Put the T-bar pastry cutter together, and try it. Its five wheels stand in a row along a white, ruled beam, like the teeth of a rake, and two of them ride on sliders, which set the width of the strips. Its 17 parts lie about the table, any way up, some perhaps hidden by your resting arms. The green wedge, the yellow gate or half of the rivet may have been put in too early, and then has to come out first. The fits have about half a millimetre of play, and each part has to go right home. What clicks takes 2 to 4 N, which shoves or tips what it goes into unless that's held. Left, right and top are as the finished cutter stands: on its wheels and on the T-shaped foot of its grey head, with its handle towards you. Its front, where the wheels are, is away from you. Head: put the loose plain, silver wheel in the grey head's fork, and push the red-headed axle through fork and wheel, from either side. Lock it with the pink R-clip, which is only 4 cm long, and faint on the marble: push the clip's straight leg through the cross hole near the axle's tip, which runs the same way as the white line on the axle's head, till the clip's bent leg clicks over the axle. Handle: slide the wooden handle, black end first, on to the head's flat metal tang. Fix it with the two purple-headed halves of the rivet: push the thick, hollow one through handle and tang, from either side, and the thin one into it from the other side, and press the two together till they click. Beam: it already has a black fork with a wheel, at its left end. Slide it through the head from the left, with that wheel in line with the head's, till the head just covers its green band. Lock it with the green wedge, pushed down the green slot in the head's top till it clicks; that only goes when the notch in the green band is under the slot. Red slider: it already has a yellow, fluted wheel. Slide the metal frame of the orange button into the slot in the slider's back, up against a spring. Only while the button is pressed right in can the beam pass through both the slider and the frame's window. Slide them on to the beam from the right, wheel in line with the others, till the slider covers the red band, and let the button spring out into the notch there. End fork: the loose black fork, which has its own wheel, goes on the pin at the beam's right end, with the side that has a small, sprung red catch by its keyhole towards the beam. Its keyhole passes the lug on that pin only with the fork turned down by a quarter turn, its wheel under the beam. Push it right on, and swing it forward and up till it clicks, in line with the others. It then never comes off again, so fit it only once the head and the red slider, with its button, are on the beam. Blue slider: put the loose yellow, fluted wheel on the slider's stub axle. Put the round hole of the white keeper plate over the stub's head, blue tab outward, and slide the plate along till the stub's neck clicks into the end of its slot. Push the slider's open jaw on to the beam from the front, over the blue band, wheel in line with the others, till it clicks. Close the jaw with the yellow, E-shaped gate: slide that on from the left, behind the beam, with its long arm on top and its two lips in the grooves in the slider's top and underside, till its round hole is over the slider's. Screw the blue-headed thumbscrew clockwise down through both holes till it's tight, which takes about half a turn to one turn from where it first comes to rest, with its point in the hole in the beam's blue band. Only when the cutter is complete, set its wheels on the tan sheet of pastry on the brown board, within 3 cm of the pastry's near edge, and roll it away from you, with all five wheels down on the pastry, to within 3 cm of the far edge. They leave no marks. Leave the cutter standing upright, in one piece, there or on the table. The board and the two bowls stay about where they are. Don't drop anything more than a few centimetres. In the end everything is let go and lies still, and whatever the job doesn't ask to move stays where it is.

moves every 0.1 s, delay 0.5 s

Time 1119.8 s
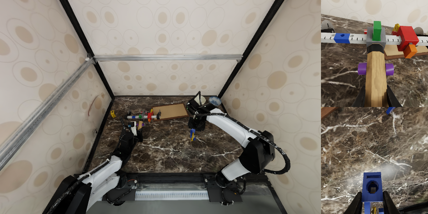C551 R559667334500599513596504472028 L463675338523542588596477485028

R481489509513474518490 L525467499513546497490
R481489509515474518490 L527469495512547497490
R480489510516474518490 L527473491511547496490
R480489510517474518490 L528475488510545494490
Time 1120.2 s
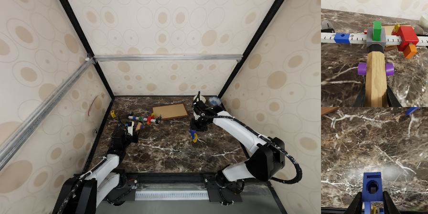C551 R559666332484598514598517494028 L459678338539547579592477469028

R480488511518475518490 L528477485508543492490
R479487511520475518490 L529478482507540490490
R479486511521475517490 L529477481505538488490
R479486512522475517490 L529476480504537485490
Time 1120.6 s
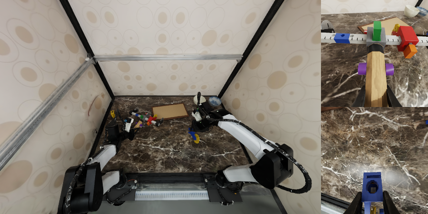C551 R557665331470594517595528517028 L458675342556549567581483445028

R479486513523475517490 L530475479503535483490
R479486512524476517490 L532474478502534481490
R479486512524476516490 L534473477500533479490
R478485512526477516490 L538471477498533478490
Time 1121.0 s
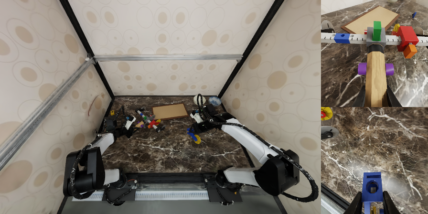C551 R555665330456588519585534539028 L459676342567555549564490424028

R478484513526477516490 L542470477497532477490
R477485512527477516490 L546470476495531477490
R476485513528477516490 L547471474492529479490
R474486514529478516490 L549473473489526480490
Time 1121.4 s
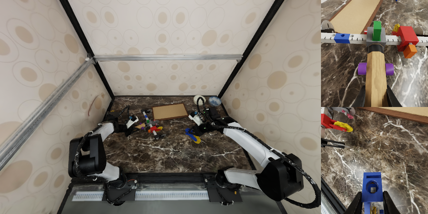C551 R552666329445581521572534560028 L460678341573562528541494409028

R472487514529478515490 L551474472487524482490
R468487517526482514490 L553475471485520483490
R466487518522485512490 L551475471484516483490
R466489516517488511490 L547475472482511483490
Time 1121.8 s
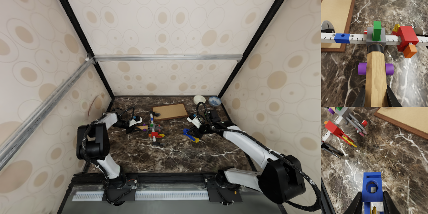C551 R549668329434572522557528578028 L467678340577564504508497400028

R472490514513491510490 L540475474481506484490
R478489513510493509490 L535475477480502484490
R482488511508494509490 L532475478480499484490
R484488510506495508490 L530475478479497483490
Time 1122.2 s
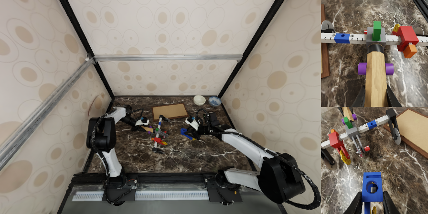C551 R543669331427564525543515589028 L478678338572567483478499402028

R485488509506496508490 L529475478479497483490
R485488508505496507490 L528476479479496484490
R485489509505496507490 L528476480479496484490
R486490509504496507490 L529475481480495484490
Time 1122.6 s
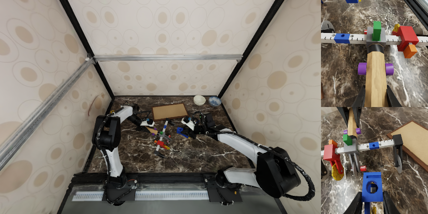C551 R538670333424560525539510592028 L484679336568569476468499405028

R488489510505497507490 L527475483480495484490
R489488510505497507490 L524475484481495483490
R489487509505497507490 L521475484481494483490
R489487509505497506490 L520475484480494483490
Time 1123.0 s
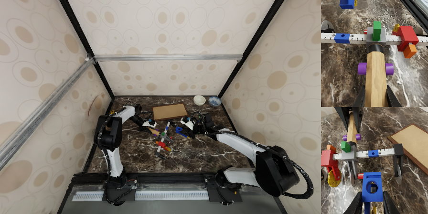C551 R537669333423559525538510592028 L487679335567569473465497406028

R490488508505497506490 L520475483480494483490
R490487509505497506490 L519475483480495483490
R491488509505497506490 L519475483480495483490
R491488509505497506490 L519475483480495483490
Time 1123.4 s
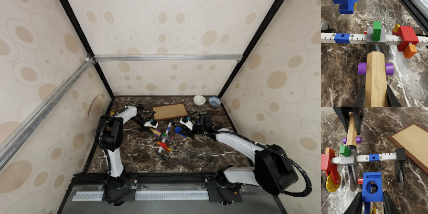C551 R536670334423559525538510592028 L489679335567569473465497407028

R491487509505497506490 L519475482480495483490
R491488509505497506490 L519475482480495483490
R491488509505497506490 L519474482481495483490
R491488509505497506490 L519473482481495483490
R491488509505497506490 L519473482482495483490
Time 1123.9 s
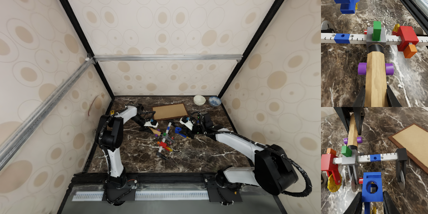C551 R536670333423559525538510592028 L489679335567569473465497406028

R491488509505497506490 L519472482482495483490
R491487508505497506490 L519473482482495483490
R492487507505497506490 L519473482482495483490
R494489505504498504490 L519473482482495483490
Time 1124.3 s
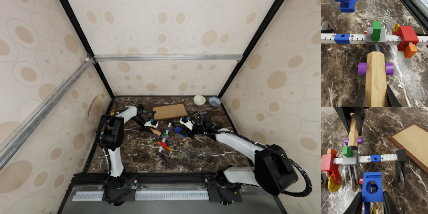C551 R536670333423559525538510592028 L489680335567569472465496406028

R496492503502498503490 L519473482482495483490
R497494502501498503490 L519473482482495483490
R497494502501499503490 L519473482482495483490
R497495502 L519473484483494483490
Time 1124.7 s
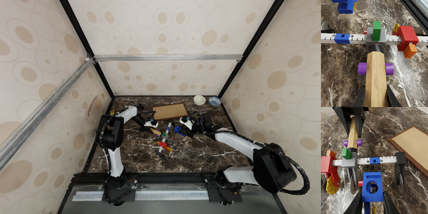C551 R535669335422557525536509593028 L489679335567569472465496406028

R498495502 L518473487486494483490
R498496502 L517474490487494484490
R498496501 L516475490488495484490
R498496501 L516475490488495485490
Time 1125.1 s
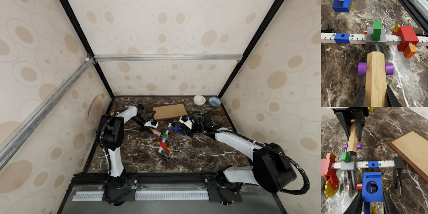C551 R534668335421556525536509593028 L489679334567568470465493407028

R498496501 L516475490488495485490
R498496501 L516475491488495485490
R498496501 L516475491488495485490
R498496501 L516476491489495485490
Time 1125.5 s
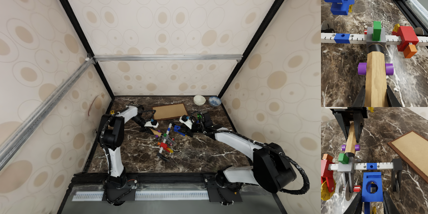C551 R534668335421555526536509593028 L490679333568566468465491407028

R498496501 L516476490489495485490
R498497501 L516476490489495485490
R499498501 L516476490489495485490
L516476490489495485490
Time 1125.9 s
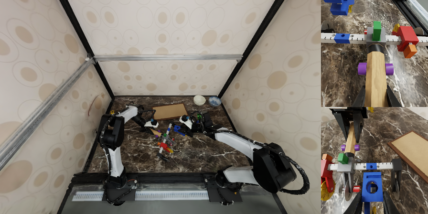C551 R534668335421555526536509593028 L490679333568566468465491407028

L516476490489495485490
L515477491489495485490
L514479493491495486490
L512482496493495487490
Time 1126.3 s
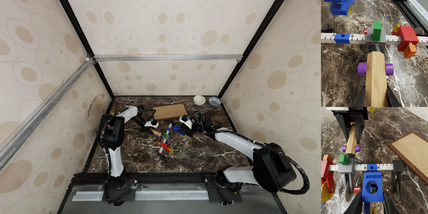C551 R534667336420554525535508593028 L490679333568566468465491407028

L511484498494496489490
L511485498495496489490
L510485498495496489490
L510486499496496489490
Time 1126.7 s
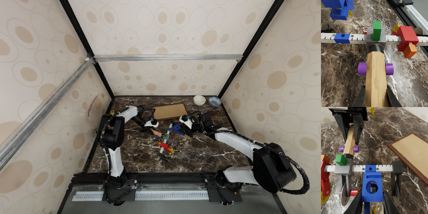C551 R534667336419554525535509593028 L491677331570562466466487407028

L510486499496496489490
L510486499496496490490
L510486499496496490490
R499503499501500501490 L510486499496496490490
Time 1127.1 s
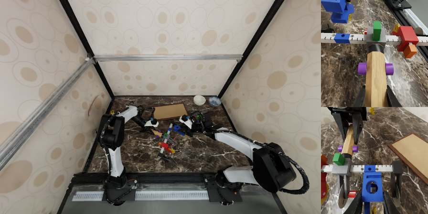C551 R534667336419554525535509593028 L491676331571561465466487407028

R498506499501500503490 L510486499496497489490
R498510497500500504490 L510486499496497489490
R498516495499501505490 L510486499496497489490
R498516494499501505490 L510486499496497489490
R498514495499501505490 L510486499497497489490
R498508497500501504490 L510486500497497489490
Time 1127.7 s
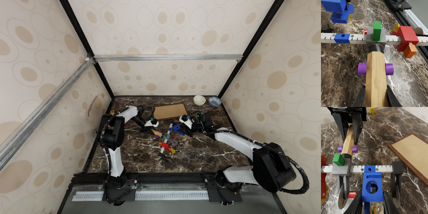C551 R533666336419552526535507593028 L492676331571561466467486407028

R498507498500501504490 L510486500497497489490
R498508497500501504490 L510487500497497489490
R499510495500500504490 L510487500497497489490
R499512494499500504490 L510486500497497489490
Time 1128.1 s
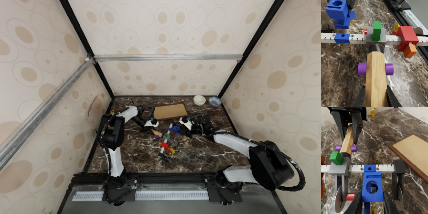C551 R533671335417549526535510593028 L491676330571561465467485407028

R498511495500500504490 L510486500497497489490
R499509496500501504490 L510487500497497489490
R499507496 L510487500497497489490
R500503496 L510486500497497489490
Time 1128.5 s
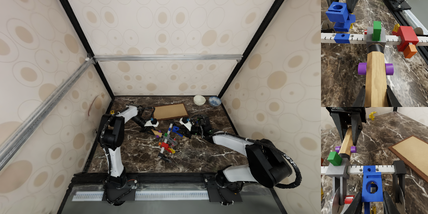C551 R532672335415545527536511593028 L491676330571561465467485407028

R500503497 L510487500497497489490
R500504496 L510486500497497489490
R501506495 L510486500497497489490
R501506495 L510487500497497489490
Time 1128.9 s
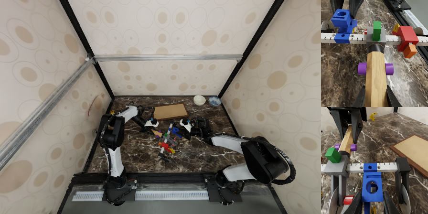C551 R532675335414542528536512593028 L491676330571561465467485407028

R501507494 L510486500497497489490
R501507494 L510487500497497489490
R501507494 L510486500497497489490
R501507494 L510486500497497489490
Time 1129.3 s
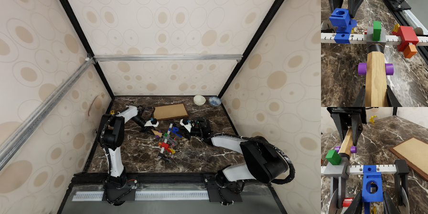C551 R531674335413540529536511593028 L491676330571561465467485407028

R501507494 L510486500497497489490
R501506495 L510486500497497489490
R500504496 L510486500497497489490
R500504496 L509487500497497490490
R500504497 L508489500498497491490
R500503498 L506492501498497493490
R500503498 L505493501498498494490
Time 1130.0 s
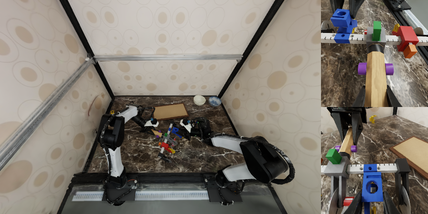C551 R531674335413541528536512593028 L492676330571561465467485407028

R500503498 L504494501499498495490
R500503498 L504494501499498495490
R501503498 L504495501499498495490
R501502499 L504495501499498495490
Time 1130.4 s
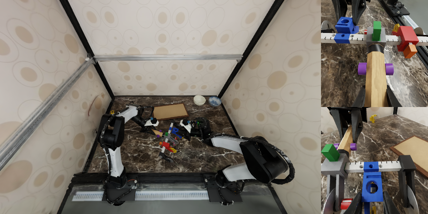C551 R531675334413541528536512593028 L493674330574557465467486407028

L504495501499498495490
L504495501499498495490
L504495501499498495490
L503495501499498496490
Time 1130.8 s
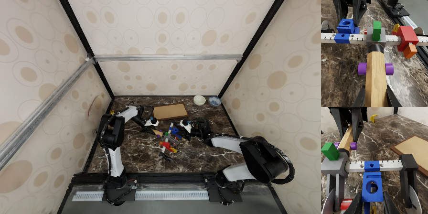C551 R531675334413541528535512593028 L493674330575557465467485407028

L502497500499499497490
hold
hold
hold
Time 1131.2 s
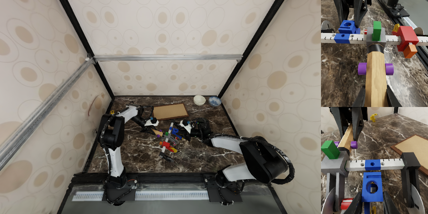C551 R531675334413541527535513593028 L494673330576555465468486406028

hold
hold
hold
hold
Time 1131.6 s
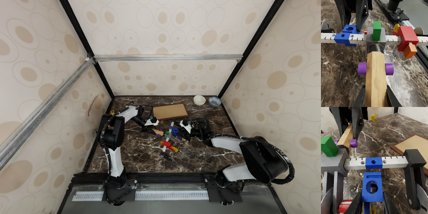C551 R531675334413541527535513593028 L494673330577553466468486406028

hold
R501496501500499499490
R501493501499499497490
R502489502499498496490
R502484504500498496490
R502482504500498496490
R503484501499498496490
R504486500498498496490
R504486500498498495490
R504489501499499496490
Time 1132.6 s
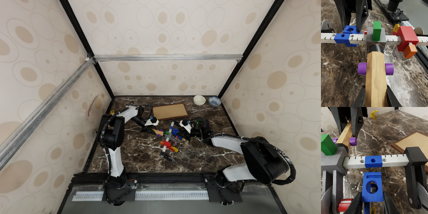C551 R532674334414544526535513593028 L494673330577553465468486406028

R504492501
R504494501
R503494501
R502492503
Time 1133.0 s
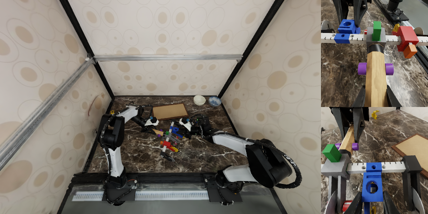C551 R531671334415547523533513593028 L494673330577553465468486406028

R502491503
R502491503
R502491503
R502491504
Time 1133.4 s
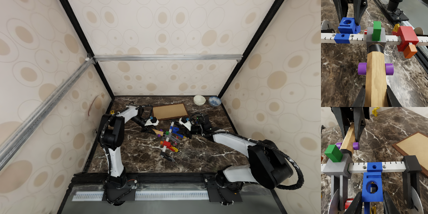C551 R532671334416550522533514593028 L494673330577553465468486406028

R502491503
R502491503
R502491503
R502491504
R502491503
R501491503
R501492503
R501492503
R501492503
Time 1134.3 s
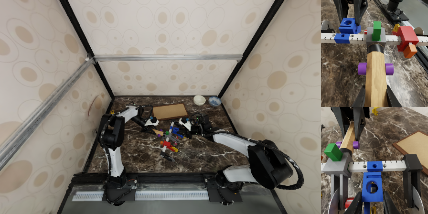C551 R532671333416550522533514593028 L494673330577553465468486406028

R501492503
R501492504
R501492504
R500493503
R500495501
R500496501
R500496501
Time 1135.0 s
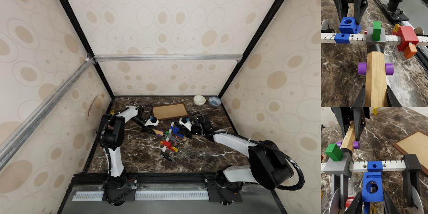C551 R532670334416550522533514593028 L494673330577553465468486406028

R500496501
R498495502
R496495504
R497495504
R498497503
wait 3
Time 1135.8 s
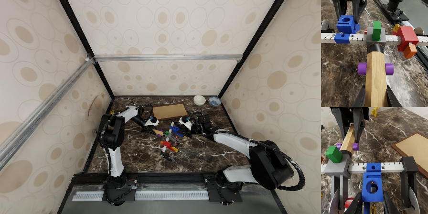C551 R532669335416550523533513593028 L494673330577553465468486406028

hold
hold
R499502500
R499503500
R499503499
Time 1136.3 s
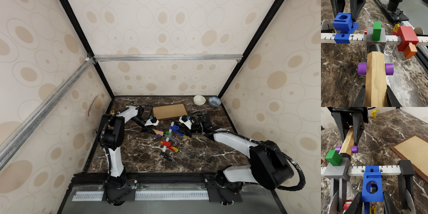C551 R532668335416549524533512594028 L494673330577553465468486406028

R499502499
R499502499
R499502499
R498503499
R496503499
R497502499
R497502499
R498501500
R498501500
R498501500
R498501500
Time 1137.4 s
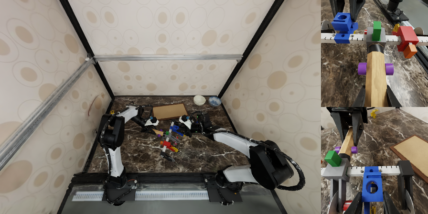C551 R532668335416550524534512593028 L494673330577553465468486406028

hold
hold
hold
hold
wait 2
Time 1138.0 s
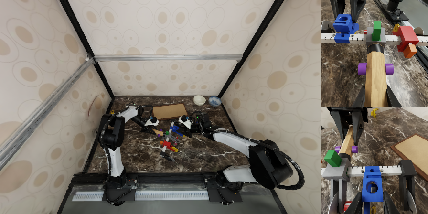C551 R531669335417550523534513593028 L494673330577553465468486406028

hold
hold
R498501499
R496501500
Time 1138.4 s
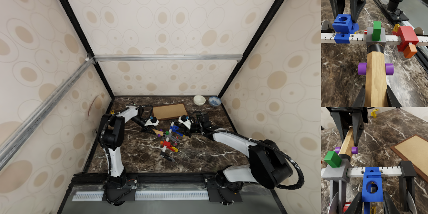C551 R531668336416549524534512593028 L494673330577553465468486406028

R497501500
hold
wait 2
R498500502499500500490
R496500503498499501490
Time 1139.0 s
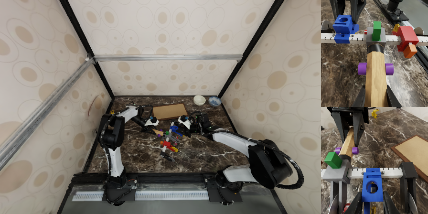C551 R530669335416550523533512593028 L494673330577553465468486406028

R497500502
hold
hold
hold
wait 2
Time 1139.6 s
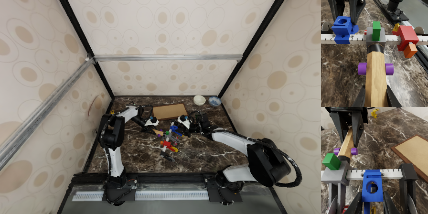C551 R529669336416550523533514593028 L494673330577553465468486406028

hold
hold
hold
hold
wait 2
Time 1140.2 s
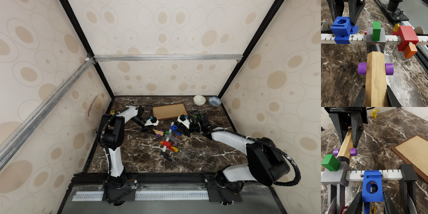C551 R529669336416549523533514593028 L494673330577553465468486406028

hold
hold
R498501501
R495500502
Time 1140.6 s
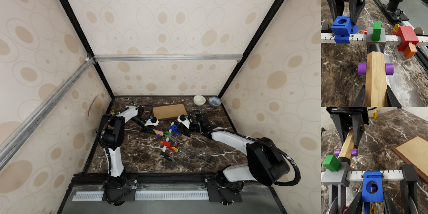C551 R529669336416549522532514594028 L494673330577553465468486406028

R493500503
R491500503
R491500503
R491499504
R491499506
R491499507502502499490
R491499508503503499490
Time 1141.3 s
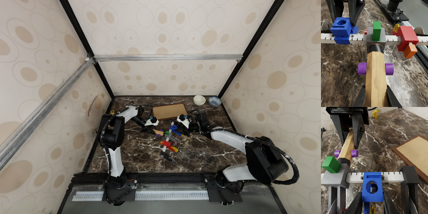C551 R528669336415549521532515594028 L494673330577553465468486406028

R490497508503502500490
R491497507503502500490
R493497506503502500490
R494497505504502500490 L502500499
